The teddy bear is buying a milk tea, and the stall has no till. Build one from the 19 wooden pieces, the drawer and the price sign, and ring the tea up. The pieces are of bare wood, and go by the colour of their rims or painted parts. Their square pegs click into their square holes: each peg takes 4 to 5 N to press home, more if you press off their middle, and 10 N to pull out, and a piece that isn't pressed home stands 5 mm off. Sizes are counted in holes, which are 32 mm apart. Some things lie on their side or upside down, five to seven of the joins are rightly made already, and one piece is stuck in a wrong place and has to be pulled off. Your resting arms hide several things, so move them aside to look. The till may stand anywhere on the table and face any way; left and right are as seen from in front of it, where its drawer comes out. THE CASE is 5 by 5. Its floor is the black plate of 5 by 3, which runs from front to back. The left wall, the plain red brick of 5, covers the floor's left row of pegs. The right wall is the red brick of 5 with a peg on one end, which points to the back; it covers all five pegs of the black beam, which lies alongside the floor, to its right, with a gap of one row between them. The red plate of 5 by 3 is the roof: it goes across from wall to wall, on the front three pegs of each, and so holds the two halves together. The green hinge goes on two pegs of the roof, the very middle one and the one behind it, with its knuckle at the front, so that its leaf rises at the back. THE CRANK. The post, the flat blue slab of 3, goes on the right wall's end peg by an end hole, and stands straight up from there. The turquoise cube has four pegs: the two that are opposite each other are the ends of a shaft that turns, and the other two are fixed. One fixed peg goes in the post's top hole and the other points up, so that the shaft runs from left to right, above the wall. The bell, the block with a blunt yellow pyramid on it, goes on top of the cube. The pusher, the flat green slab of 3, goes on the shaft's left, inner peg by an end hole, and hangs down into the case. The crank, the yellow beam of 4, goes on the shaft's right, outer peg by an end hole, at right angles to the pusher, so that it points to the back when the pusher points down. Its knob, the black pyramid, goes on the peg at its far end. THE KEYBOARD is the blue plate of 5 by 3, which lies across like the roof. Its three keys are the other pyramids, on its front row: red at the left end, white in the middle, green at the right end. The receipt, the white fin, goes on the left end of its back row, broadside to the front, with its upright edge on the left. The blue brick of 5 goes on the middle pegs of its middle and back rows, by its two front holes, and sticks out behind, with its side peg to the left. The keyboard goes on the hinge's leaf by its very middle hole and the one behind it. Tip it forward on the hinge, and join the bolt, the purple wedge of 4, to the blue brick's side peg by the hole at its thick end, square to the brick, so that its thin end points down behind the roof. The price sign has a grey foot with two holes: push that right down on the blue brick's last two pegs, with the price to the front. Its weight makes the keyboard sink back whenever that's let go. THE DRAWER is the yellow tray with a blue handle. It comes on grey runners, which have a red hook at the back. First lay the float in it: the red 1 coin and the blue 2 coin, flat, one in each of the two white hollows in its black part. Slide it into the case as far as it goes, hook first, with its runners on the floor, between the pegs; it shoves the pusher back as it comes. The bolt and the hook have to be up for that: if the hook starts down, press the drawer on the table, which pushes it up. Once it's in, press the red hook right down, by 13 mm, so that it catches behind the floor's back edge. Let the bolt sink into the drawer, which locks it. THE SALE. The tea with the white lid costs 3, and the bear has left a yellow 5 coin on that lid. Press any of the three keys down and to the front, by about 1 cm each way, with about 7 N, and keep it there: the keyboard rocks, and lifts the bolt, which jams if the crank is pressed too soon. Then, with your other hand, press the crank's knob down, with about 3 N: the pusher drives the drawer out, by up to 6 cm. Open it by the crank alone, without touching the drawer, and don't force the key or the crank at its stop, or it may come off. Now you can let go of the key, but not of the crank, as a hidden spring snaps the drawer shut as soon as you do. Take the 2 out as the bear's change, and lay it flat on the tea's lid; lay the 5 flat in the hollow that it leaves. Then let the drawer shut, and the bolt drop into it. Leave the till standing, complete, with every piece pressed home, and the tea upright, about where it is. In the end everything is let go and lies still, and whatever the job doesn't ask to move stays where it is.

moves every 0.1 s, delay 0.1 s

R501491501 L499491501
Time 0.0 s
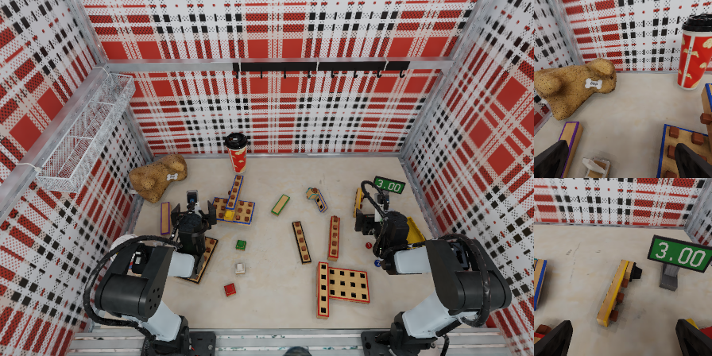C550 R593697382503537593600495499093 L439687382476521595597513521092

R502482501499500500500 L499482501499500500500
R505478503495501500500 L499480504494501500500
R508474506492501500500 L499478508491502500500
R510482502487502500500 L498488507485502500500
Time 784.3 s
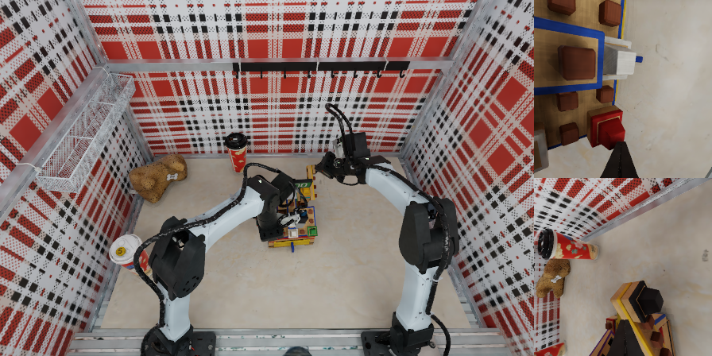C550 R545676412446565554575566496000 L506690352512599504519502402000

R500505500 L499506501
R500505500 L499506501
R500505500 L499505501
R500505500 L499505501
R500505500 L499505501
R500505500 L499505501
R500505500 L499505501
R500505500 L499505501
R500504500 L499506501
R500504500 L499506501
R500504500 L499505501
R500504500 L499505501
R500503501 L499505501
R500503501 L499505501
R500502501 L499505501
L499505501
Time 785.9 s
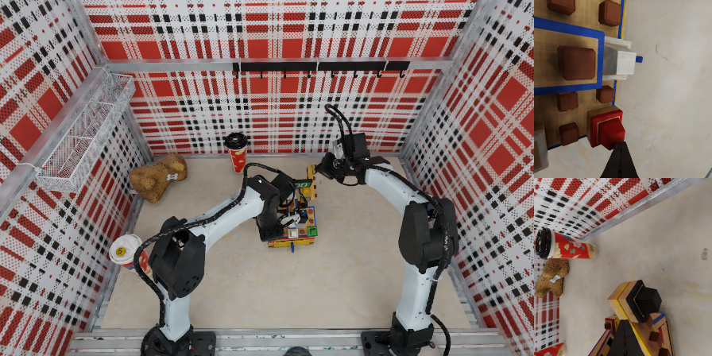C550 R545677412446565554575566496000 L506690352512599504519502402000

L499506501
L499505501
R500503502 L499506501
R500505503 L499505501
R500505504500500499500 L499505501
R500505505 L499505501
R501504503 L499505501
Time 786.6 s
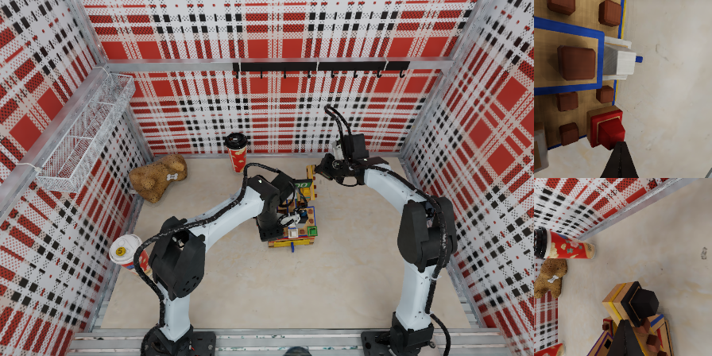C550 R545679412447566553575565495000 L506690352512599504519502402000

R502503503500500500500 L499505501
R502509505497500500500 L499505501
R502515508495500500500 L499505501
R501520510493500499500 L499506501
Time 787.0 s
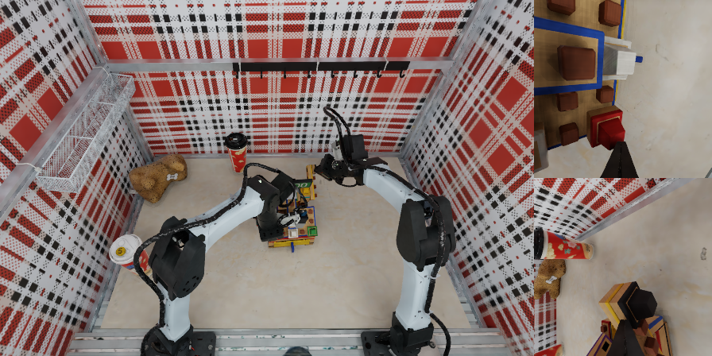C550 R545681414447566553576565494000 L506690352512599504519502402000

R501522508491500499500 L499505501
R501520505491500499500 L499505501
R502519503491500499500 L499505501
R502519502491500500500 L499505501
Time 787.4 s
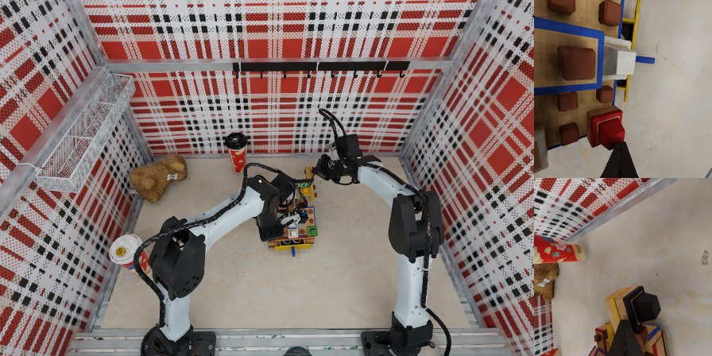C550 R544687418448570549576564491000 L506690352512599504519502402000

R503519501491500500500 L499506501
R503520501490500500500 L499505501
R504520500490500500500 L499505501
R504521499490500499500 L499505501
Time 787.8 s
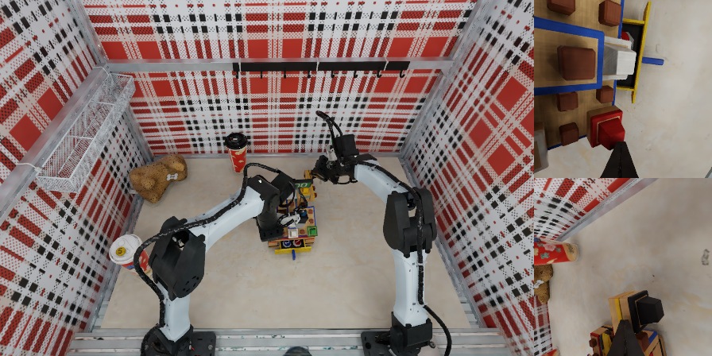C550 R543691420447572545576563488000 L506690352512599504519502402000

R505524497490500499500 L499505501
R506527496489500499500 L499505501
R506529494489501499500 L499505501
R506525493490501498500 L499505501
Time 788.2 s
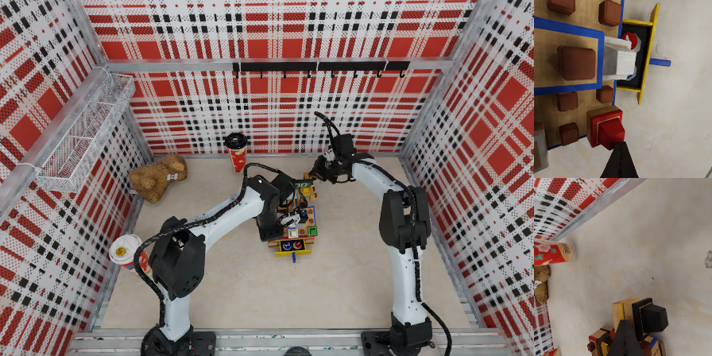C550 R543695421447573542576563486000 L506690352512599504519502402000

R507523492490501498500 L499505501
R507522492490501498500 L499505501
R507523492490501498500 L499505501
R507521492490501498500 L499505501
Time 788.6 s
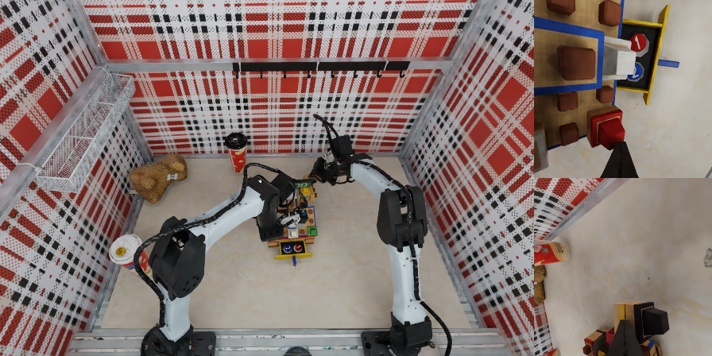C550 R543697421447575540576563484000 L506690352512599504519502402000

R507522491490501498500 L499505501
R507522491490501498500 L499505501
R507523490490501498500 L499505501
R507522490490501498500 L499505501
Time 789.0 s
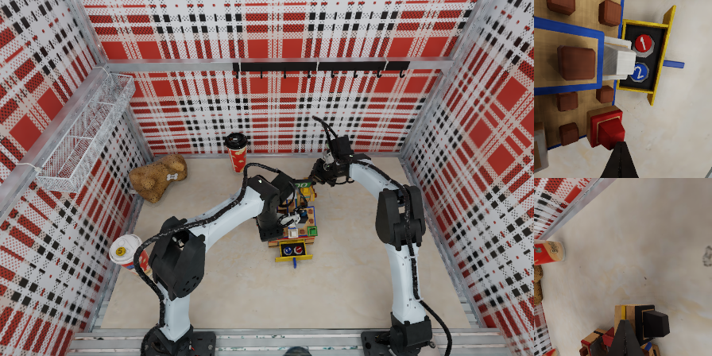C550 R543700421447576538577562483000 L506690352512599504519502402000

R507519490491501498500 L499505501
R507516491491501499500 L499505501
R507515491492501499500 L499505501
R507514491492501499500 L499505501
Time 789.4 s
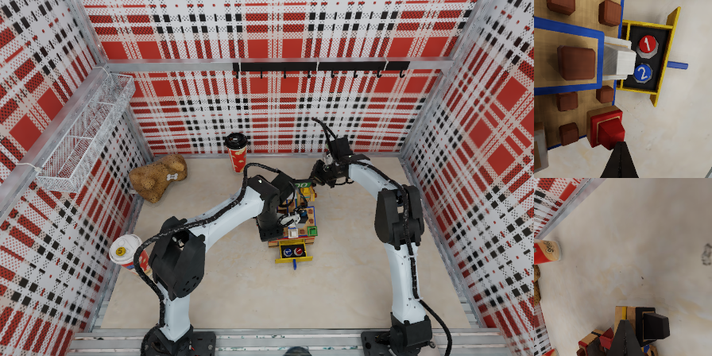C550 R543701420448577537577561481000 L506690352512599504519502402000

R507514491492500499500 L499505501
R507515491492500499500 L499505501
R507515491492500499500 L499505501
R507514491493501498500 L499505501
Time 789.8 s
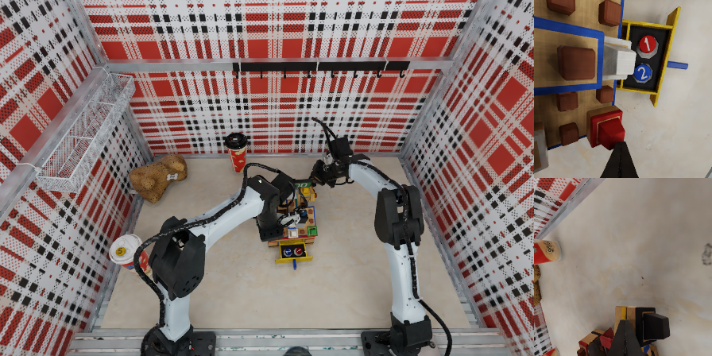C550 R543701420447577537576562481000 L506690352512599504519502402000

R507514491493501498500 L499505501
R507514491493501498500 L499505501
R507514491493501498500 L499505501
R507514491493501498500 L499505501
R507514491493501498500 L499505501
R507514491493501498500 L499505501
R506513492493500498500 L499505501
R504509494495500499500 L499505501
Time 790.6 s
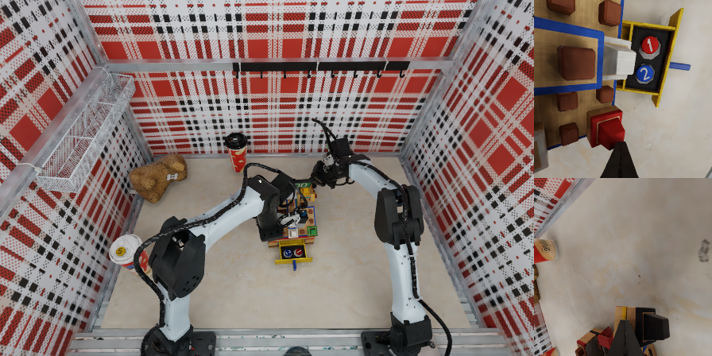C550 R543703419448578534577561479000 L506690352512599504519502402000

R503505496497500499500 L499505501
R503504496 L499505501
R503504496 L499505501
R502503498 L499505501
R501502499499500500500 L499505501
R501501500 L500492499
R500500500500500500500 L502480497500500500500
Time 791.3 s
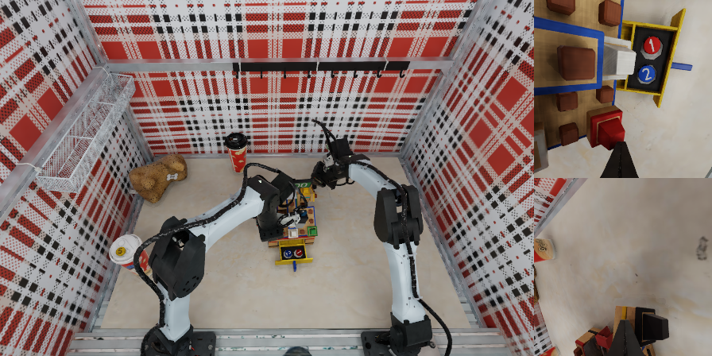C550 R543703419448578534577561479000 L506690352512599504519502402000

L503468493501497501500
L503459491502493501500
L505469488503487503500
L504482487504481505500
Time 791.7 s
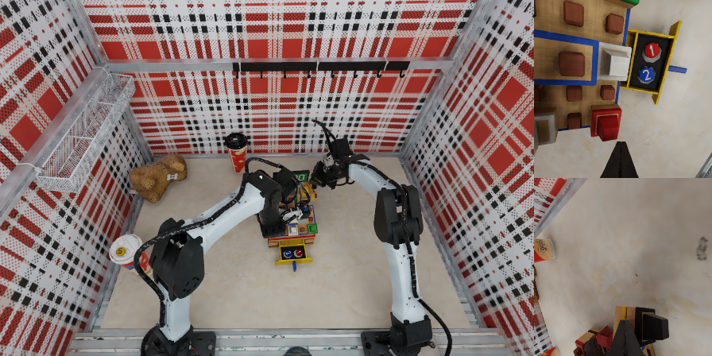C550 R543703419448578534577561479000 L508683352511599507524505403000

L503492489505476506500
L503496492508474505500
L503500496509472504500
L503504497510472503500
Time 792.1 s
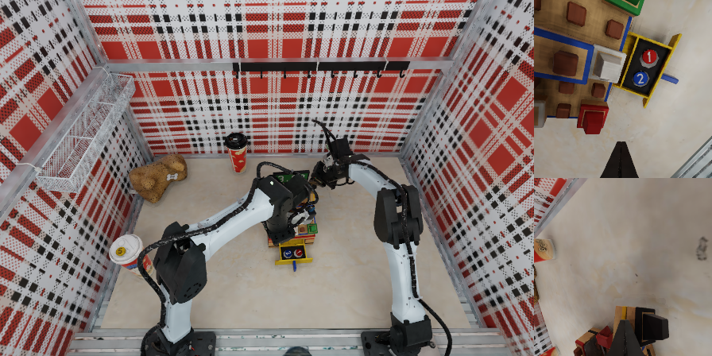C550 R543703419448578534577561479000 L511683348504599512541509409000

L505505499512472501500
L506505500514472500500
L507505500515472498500
L508504501516472497500
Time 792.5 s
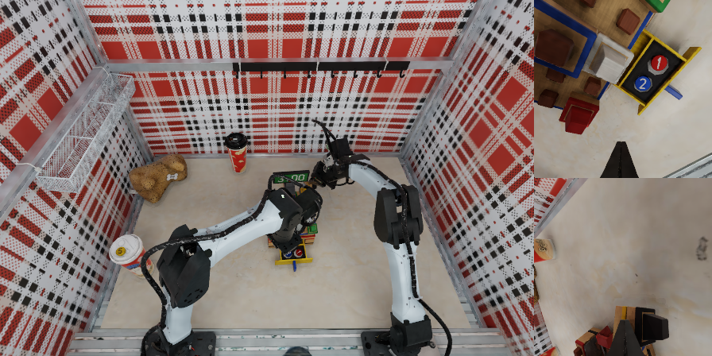C550 R543703419448578534577561479000 L513688345495597522564520425000

L508503502516473496500
L508502502517473495500
L507503502518474494500
L507505501518474493500
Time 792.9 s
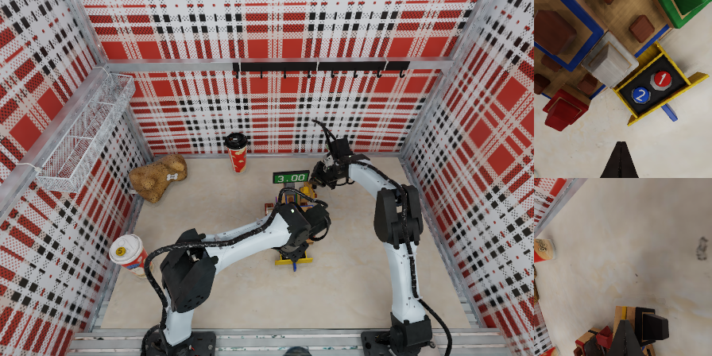C550 R543703419448578534577561479000 L515691343491594533580526446000

L507504501518474492500
L508502502519475491500
L507502502519476490500
L506503501519476489500
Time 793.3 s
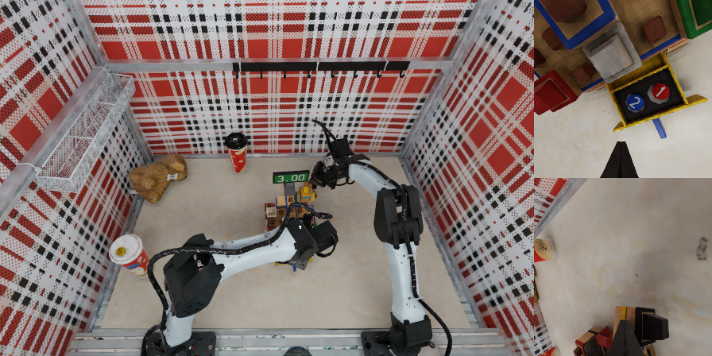C550 R543703419448578534577561479000 L518694341489590543590527466000

L506503501519477488500
L506502501519477487500
L506502501519478486500
L506502501520479485500
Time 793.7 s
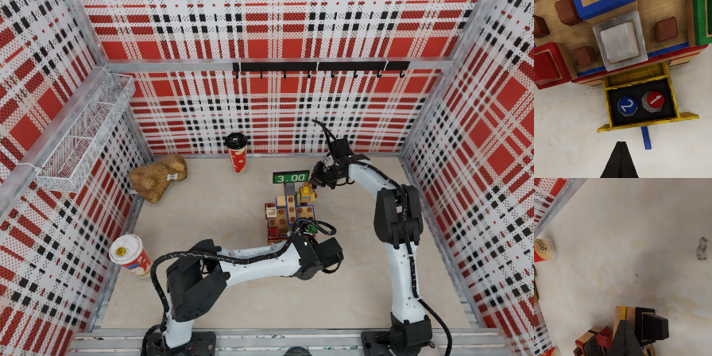C550 R543703419448578534577561479000 L520698339489583555598518492000

L505504504520480485500
L505505506519481484500
L503501508515486488500
L501499511511491492500
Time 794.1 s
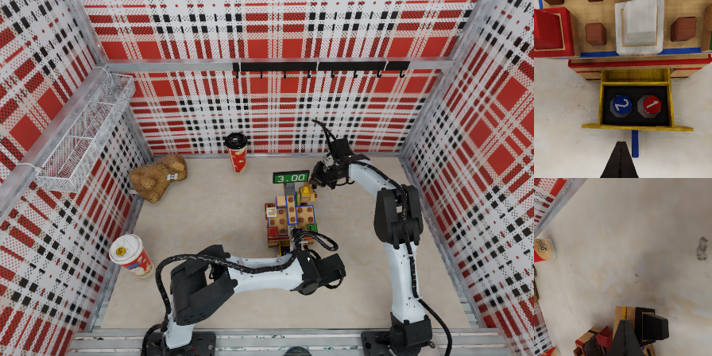C550 R543703419448578534577561479000 L521701338489577563599506509000

L501497512508495496500
L499498512506497499500
L498500511505498501500
L495502512505498502500
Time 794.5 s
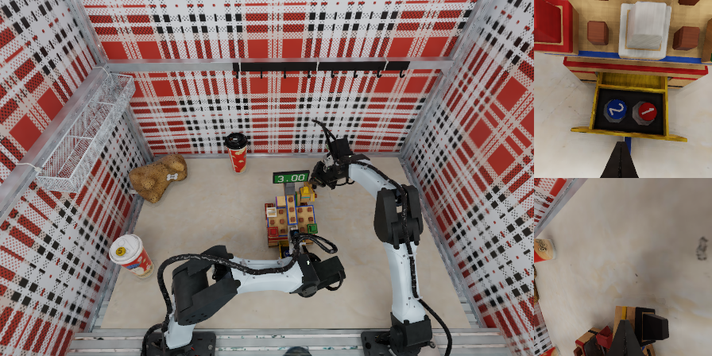C550 R543703419448578534577561479000 L522703339492575566599499514000

L494502513504498502500
L495501511504499502500
L496498509504499502500
L497496506504500503500
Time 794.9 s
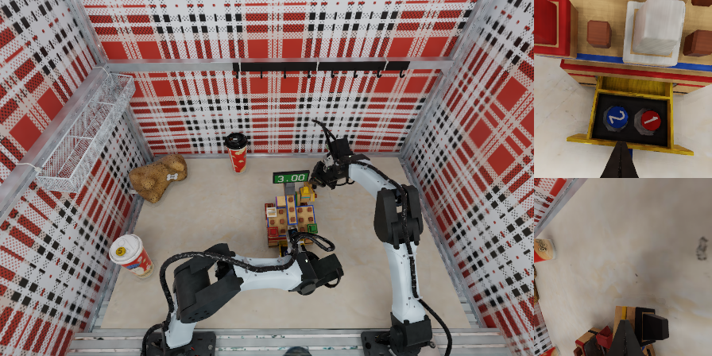C550 R543703419448578534577561479000 L522704341491574566599497516000

L497496505503500503500
L496496505503500504500
L496496505503500504500
L496496505503500504500
L496495505503500503500
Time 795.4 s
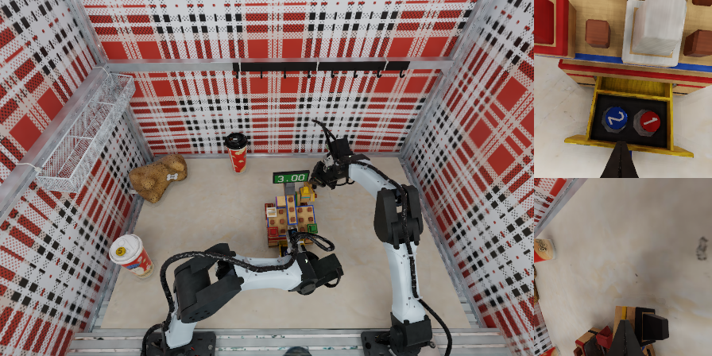C550 R543703419448578534577561479000 L522705342491574566599497516000

L496494505503500503500
L497495505503500503500
L497495504503500503500
L497495504503500503500
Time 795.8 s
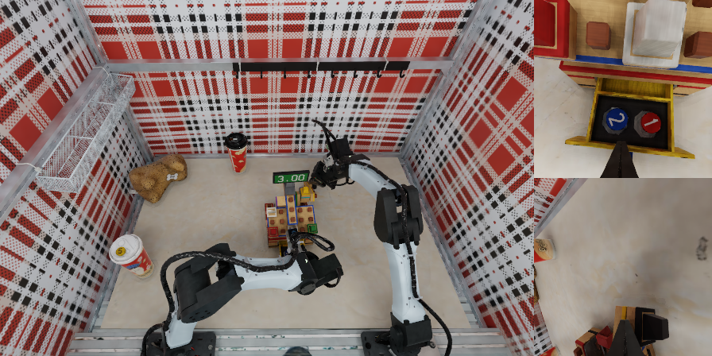C550 R543703419448578534577561479000 L522705342491574567599498516000

L497495504503500503500
L497496503502500503500
L498496503502500502500
L498496503502500502500
L498496503502500502500
L498496503502500502500
L498496503502500502500
L498496503
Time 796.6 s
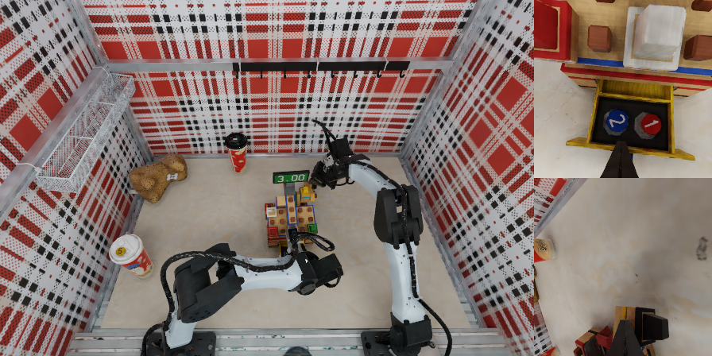C550 R543703419448578534577561479000 L521704342490573568599498516000

L498497502
L499498502
L499498501
hold
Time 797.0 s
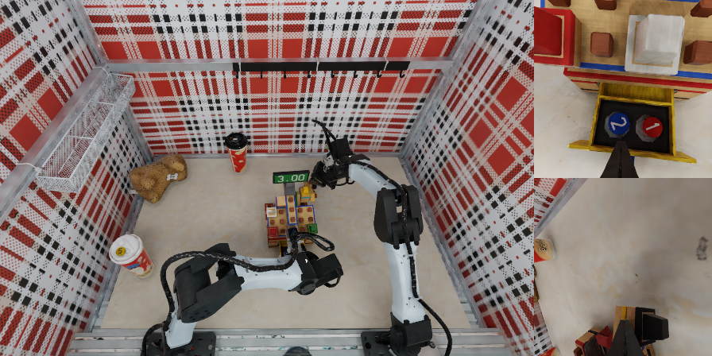C550 R543703419448578534577561479000 L521704343489572569599499516000

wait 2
L500499500500500501529
L500499500500500500529
L501498500500500500519
L501499500
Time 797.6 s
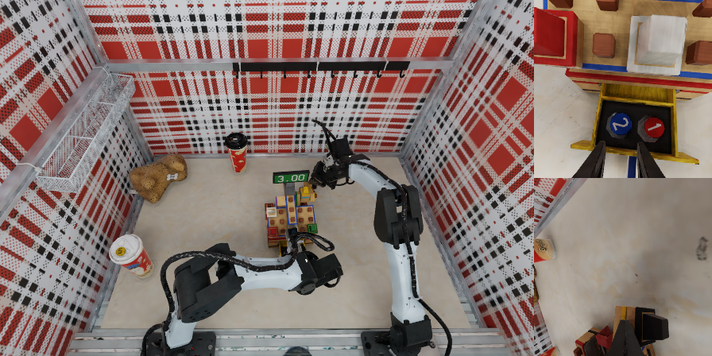C550 R543703419448578534577561479000 L521704343489572569599500516028

L501499500
L502498501
L501501503
L500502505
L499504507
L500506507
L500508507
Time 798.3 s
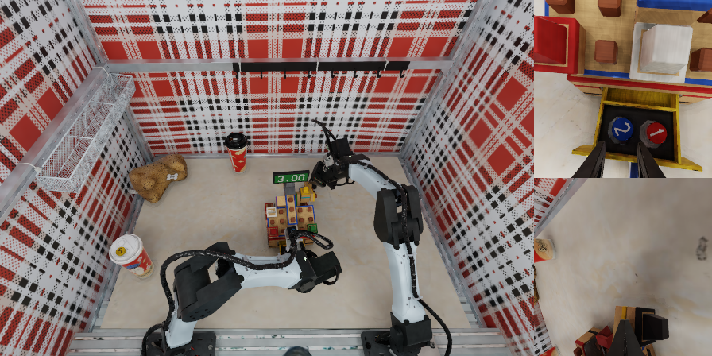C550 R543703419448578534577561479000 L520704345488572569599500517028

L499508505
L499508503
L500507501
L501506499
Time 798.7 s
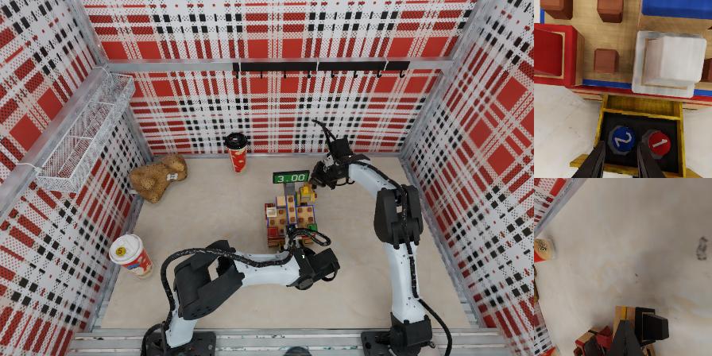C550 R543703419448578534577561479000 L519705346488571569599501517028

L500506499
L500505498
L500505498
L500505498
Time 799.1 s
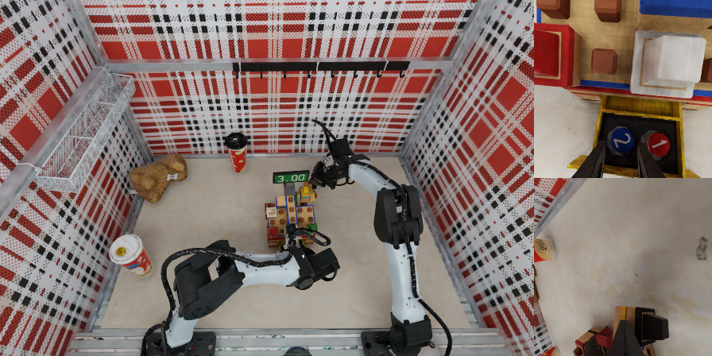C550 R543703419448578534577561479000 L519705346488571569599501516028

L500505498
L500505499
L500505499
L500505498
L500505498
L500505498
L500505498
L500505499
L500505499
L500504499
L500503499
L500502499
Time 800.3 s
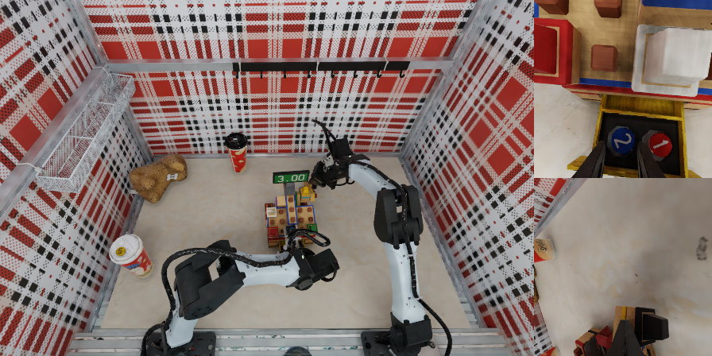C550 R543703419448578534577561479000 L519706346488571569599501516028

L500502499
L501502499
L501502499
L500502499
L501502499
L500502499
L500502499
L500503500
L500504501
L500505502
L500506503
L501507503
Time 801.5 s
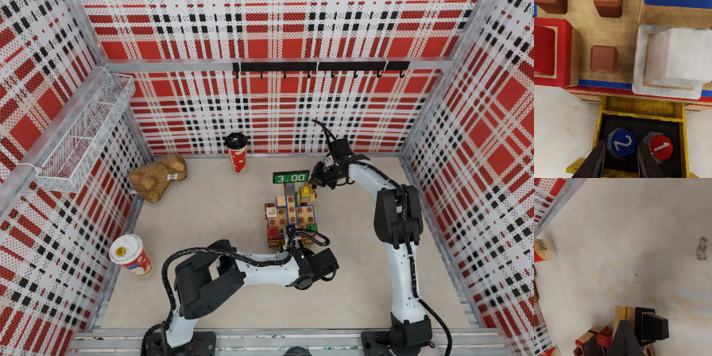C550 R543703419448578534577561479000 L519706347488571569599500516028

L501507504
L501507503
L501506503
L501505501
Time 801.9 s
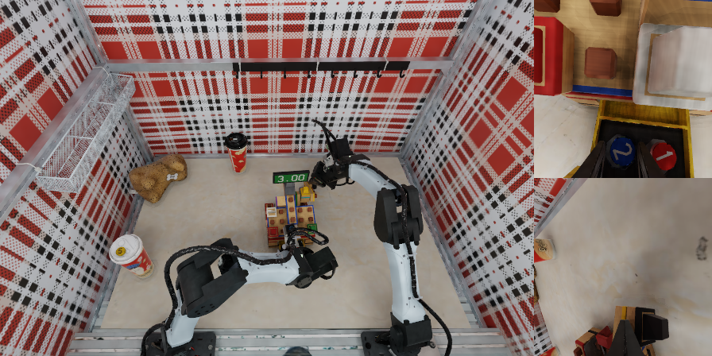C550 R543703419448578534577561479000 L519707348488571569599501517028

L501504500
L501503499
L501503499
L501503499
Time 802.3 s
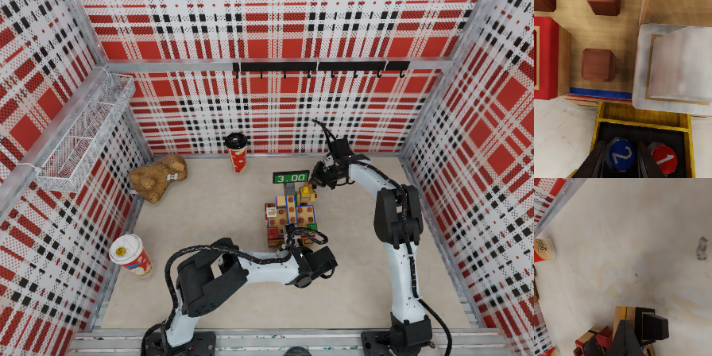C550 R543703419448578534577561479000 L519708349488571569599501516028

L501503499
L501503499
L501503498
L501503498
L501502498
L501501499
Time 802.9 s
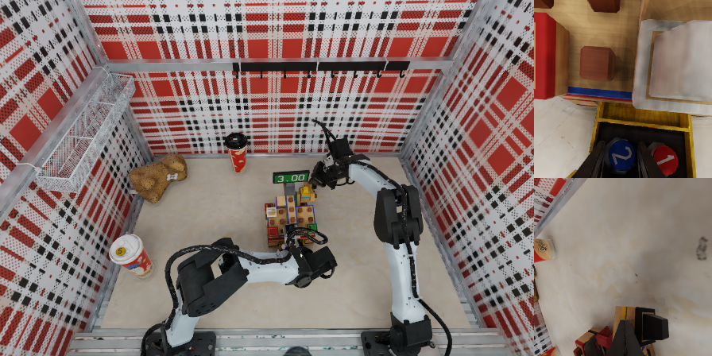C550 R543703419448578534577561479000 L519708349488571569599501516028

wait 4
L501501499499500499481
L501501499500500500481
L500500500500500500489
L500500500500500500489
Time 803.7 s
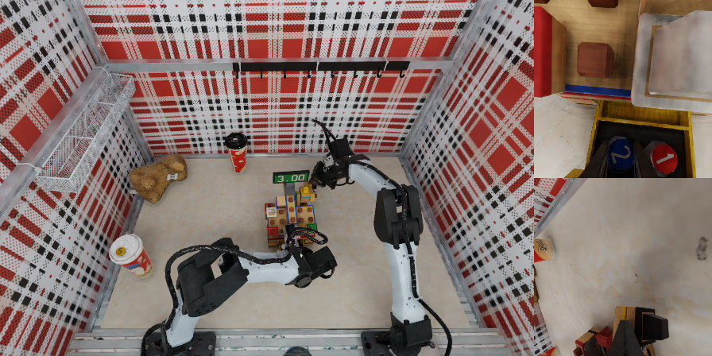C550 R543703419448578534577561479000 L519709348489572569599500516021

L500500500500500500489
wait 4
L501491496
L502481493
L499463490
L495446489500498499490
L485429493501495497490
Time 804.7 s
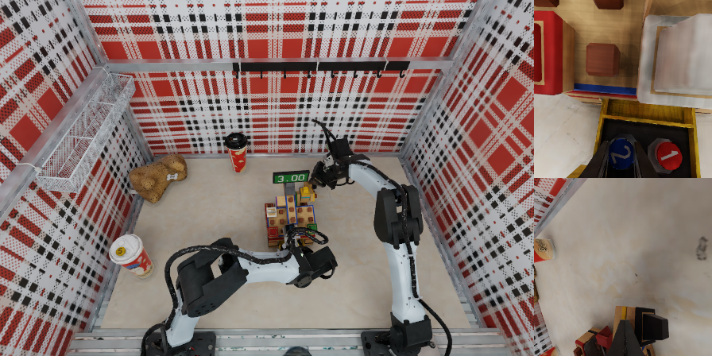C550 R543703419448578534577561479000 L518707347486573567599504516022

L474420497502492496490
L458425499502490498490
L448432501501488500490
L445446503500487502490
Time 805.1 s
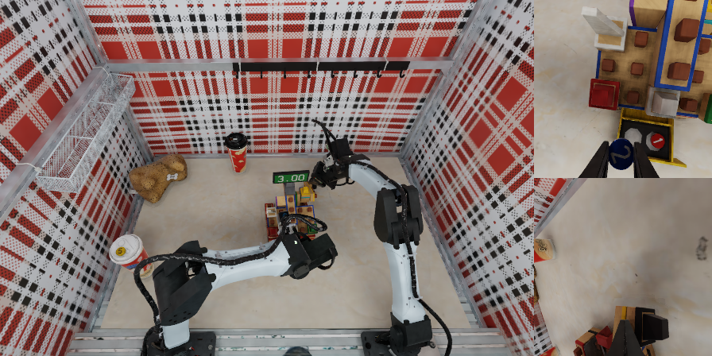C550 R543703419448578534577561479000 L510684347484573567597499524022

L449456504501487502490
L452463504501488501490
L465471502502491501490
L465472504503491500490
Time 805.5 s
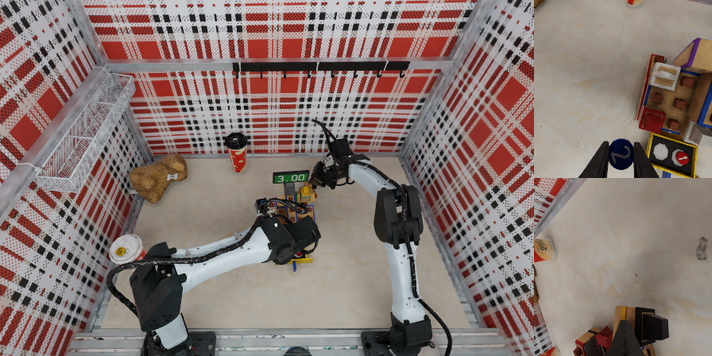C550 R543703419448578534577561479000 L498676349475573563594502534022

L463472505503490499490
L455470508504487498490
L464473505504489498490
L464476503503489499490
